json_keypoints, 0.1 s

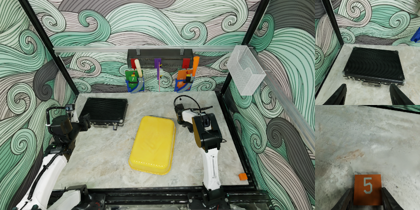R 429 -328 17, 21 -68 -70, -96 -28 -1, 42. L 349 337 251, 93 8 -36, 8 -100 -1, 63. Camera -126 -55 908, 64 0 -77, -1 -100 0
{"right": {"points": [404.5, -246.0, 101.6, 458.9, -318.9, 17.6, 399.9, -336.4, 17.1]}, "left": {"points": [237.8, 327.3, 294.2, 352.8, 295.8, 250.5, 345.9, 378.7, 251.7]}}

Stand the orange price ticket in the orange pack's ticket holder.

{"right": {"points": [401.0, -248.9, 100.3, 434.6, -328.5, 16.5, 415.4, -334.0, 16.4]}, "left": {"points": [229.7, 324.4, 280.9, 339.0, 283.9, 230.2, 338.3, 367.6, 230.9]}}
